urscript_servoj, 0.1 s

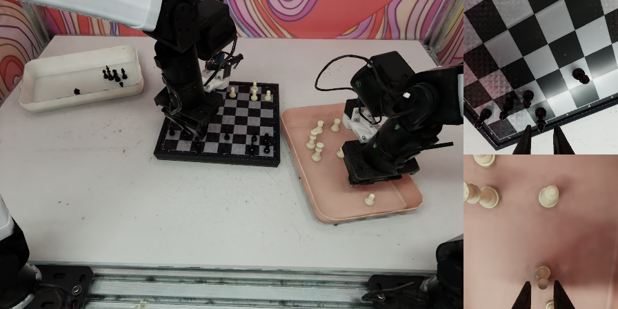R joints 24 70 32 -38 4 12, 203 -225 32, 24 4 -97, 19 -98 0, 20. L joints -40 105 75 -51 -2 -10, 282 71 64, 12 -6 -99, -49 -87 0, 18. Camera -141 -8 483, 66 2 -75, 3 -100 0
servoj([0.4223, 1.2278, 0.5587, -0.6611, 0.0638, 0.2137]) # right
rq_move(199) # right
servoj([-0.7052, 1.8411, 1.3068, -0.8951, -0.0332, -0.1763]) # left
rq_move(204) # left

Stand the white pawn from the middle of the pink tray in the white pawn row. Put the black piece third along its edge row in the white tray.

servoj([0.4145, 1.2506, 0.5460, -0.6067, 0.0598, 0.2058]) # right
rq_move(202) # right
servoj([-0.7003, 1.8696, 1.2745, -0.8510, -0.0286, -0.1696]) # left
rq_move(206) # left
